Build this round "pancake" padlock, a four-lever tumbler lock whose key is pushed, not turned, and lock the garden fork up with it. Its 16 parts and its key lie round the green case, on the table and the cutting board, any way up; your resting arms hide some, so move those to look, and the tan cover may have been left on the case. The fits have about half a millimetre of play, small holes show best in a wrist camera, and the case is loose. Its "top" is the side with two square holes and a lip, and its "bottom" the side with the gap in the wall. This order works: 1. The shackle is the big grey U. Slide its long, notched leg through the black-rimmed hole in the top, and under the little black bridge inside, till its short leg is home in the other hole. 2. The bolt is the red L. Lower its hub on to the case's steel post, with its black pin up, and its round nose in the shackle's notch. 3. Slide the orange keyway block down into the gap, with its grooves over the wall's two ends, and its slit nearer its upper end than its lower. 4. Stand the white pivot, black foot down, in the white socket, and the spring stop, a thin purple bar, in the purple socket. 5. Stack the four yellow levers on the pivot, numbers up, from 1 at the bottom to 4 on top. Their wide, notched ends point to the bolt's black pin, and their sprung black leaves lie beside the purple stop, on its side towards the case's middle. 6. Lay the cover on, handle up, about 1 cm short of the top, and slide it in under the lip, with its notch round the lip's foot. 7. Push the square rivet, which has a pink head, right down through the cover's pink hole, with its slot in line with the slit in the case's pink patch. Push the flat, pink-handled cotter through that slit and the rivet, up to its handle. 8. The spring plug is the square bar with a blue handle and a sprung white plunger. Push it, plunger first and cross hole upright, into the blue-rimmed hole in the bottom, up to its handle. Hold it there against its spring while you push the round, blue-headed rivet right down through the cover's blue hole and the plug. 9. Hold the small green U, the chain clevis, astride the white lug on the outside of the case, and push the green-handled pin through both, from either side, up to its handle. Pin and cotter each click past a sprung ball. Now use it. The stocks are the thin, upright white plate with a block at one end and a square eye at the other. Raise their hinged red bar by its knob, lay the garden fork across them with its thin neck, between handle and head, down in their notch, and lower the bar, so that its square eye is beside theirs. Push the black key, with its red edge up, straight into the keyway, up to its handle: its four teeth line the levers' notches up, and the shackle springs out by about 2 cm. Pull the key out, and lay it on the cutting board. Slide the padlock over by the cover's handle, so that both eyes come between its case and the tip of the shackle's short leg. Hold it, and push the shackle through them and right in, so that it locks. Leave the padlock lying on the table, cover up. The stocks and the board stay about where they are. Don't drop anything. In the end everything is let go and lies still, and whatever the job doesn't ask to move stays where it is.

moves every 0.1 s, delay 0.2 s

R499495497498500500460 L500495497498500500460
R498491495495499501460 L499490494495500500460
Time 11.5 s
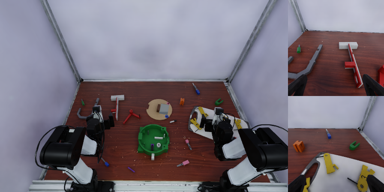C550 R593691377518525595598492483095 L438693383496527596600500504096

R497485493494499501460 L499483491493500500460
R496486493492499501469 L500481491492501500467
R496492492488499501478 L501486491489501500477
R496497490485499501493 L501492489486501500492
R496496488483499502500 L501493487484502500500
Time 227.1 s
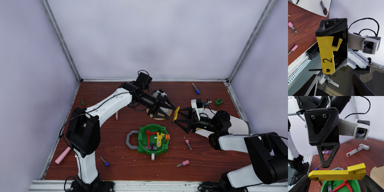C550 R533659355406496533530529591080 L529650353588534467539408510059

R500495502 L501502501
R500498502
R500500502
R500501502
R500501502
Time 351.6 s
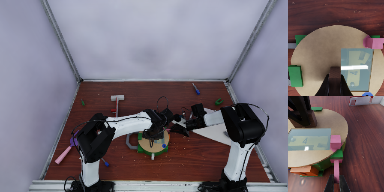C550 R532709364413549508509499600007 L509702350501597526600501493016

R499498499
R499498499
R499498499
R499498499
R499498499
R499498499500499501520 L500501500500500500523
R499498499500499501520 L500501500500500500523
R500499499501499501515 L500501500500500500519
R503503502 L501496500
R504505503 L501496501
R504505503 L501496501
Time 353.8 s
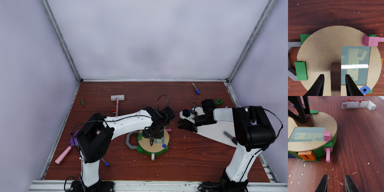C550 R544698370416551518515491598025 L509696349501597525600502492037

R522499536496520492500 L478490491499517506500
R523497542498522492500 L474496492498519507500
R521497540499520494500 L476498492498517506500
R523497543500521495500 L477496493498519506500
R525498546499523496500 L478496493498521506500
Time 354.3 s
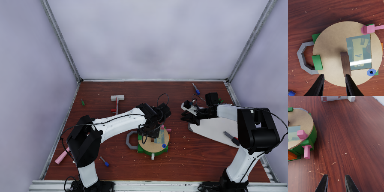C550 R551697381426559532534491594025 L501691347499597524596507472037

R523500542499521496500 L480497492498519505500
R524503544499522497500 L478498491498520505500
R527504545499524498500 L477498491498521505500
R525504541500521499500 L480498491498519504500
R528503544501523499500 L480498491498520504500
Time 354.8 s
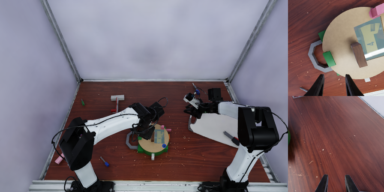C550 R559696394438563547554489584025 L494691345498598521587512451037

R529501547502524500500 L479499490498521505500
R526500543502521500500 L481500490498519504500
R529501544503523501500 L480500490497520504500
R531502545503524502500 L480500489497522504500
R528501540503522502500 L482501490497519504500
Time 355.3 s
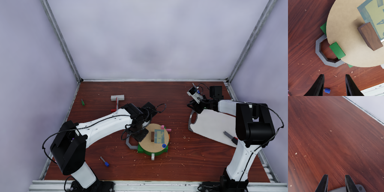C550 R567698406452564560571489569025 L486690343497598519573515433037

R530502542504523503500 L481501488497520504500
R533501544505525504500 L481502487497522504500
R529500539505521504500 L483502488497518503500
R533501540505523505500 L482502487497520503500
R535502541506524505500 L481503487497522503500
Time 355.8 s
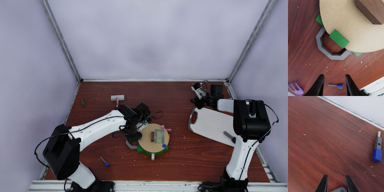C550 R577701417466562570586491550025 L478691340495599517554516418037

R530500537506521504500 L483504488497519503500
R532505536507522505500 L483504487496521503500
R535507536507524506500 L482505486496523503500
R533511535507522506500 L479507482495526503500
R530514530506520505500 L478507480494528503500
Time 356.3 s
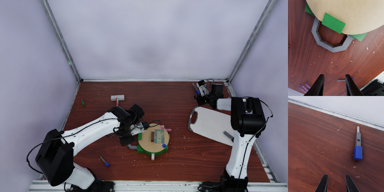C550 R586705426480560578595494530025 L471692338494599514533515407037

R521507522506514504500 L480507480494529502500
R515499517506510502500 L480509479494530502500
R511492515506506501500 L480510479493530502500
R510491514506505501500 L481510478493531502500
R509492513506505500500 L483511478493531501500
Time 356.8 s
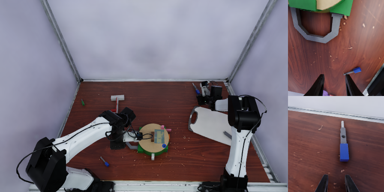C550 R591711430488559580599498517025 L461694333494599510501510401037

R509494512505505500500 L483512477493531501500
R507496509504504500500 L483512476492530501500
R505499505502502500500 L484513476492530500500
R503501502 L485514475492530500500
L486514475492529499500
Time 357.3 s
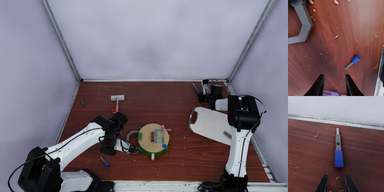C550 R593708433491555583599497513025 L453698327493600505467503406037

L491510479493523499500
L493510481493520499500
L495510482493517499500
L494510482494515498500
L495509484494513498500
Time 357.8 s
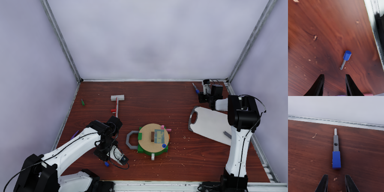C550 R594709434491554583599497512025 L448701323493600501442496419037

L497507486495510498500
L498507487495509498500
L497509486495508498500
L496510485495508498500
L498508487496506498500
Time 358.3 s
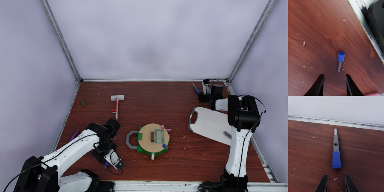C550 R594709434491554583599497512025 L446703321493600498432494427037

L500505491497504498500
L502504493498502498500
L502503493498501498500
L502503493498501498500
L502504492497501498500
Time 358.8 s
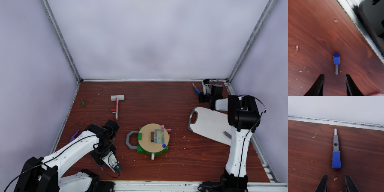C550 R594709434491554583599497512025 L445704320492600497429492430037

L501503493498501498500
L501502495
L501500498
hold
hold
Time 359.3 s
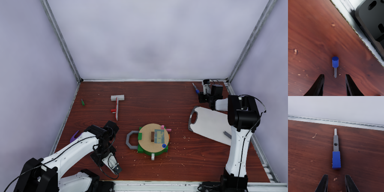C550 R594709434491554583599497512025 L445705318494600495428493431037

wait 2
L499508499499500501493
L498514499499500501493
L498514500500500501495
L500513502
L501511505
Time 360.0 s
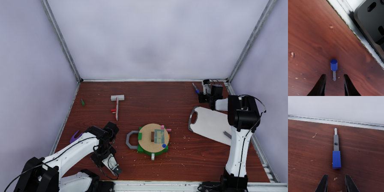C550 R594709434491555583599497512025 L445708316494600493428490431031

L500512504
L500509504
L500508504
L500508504
L499510503
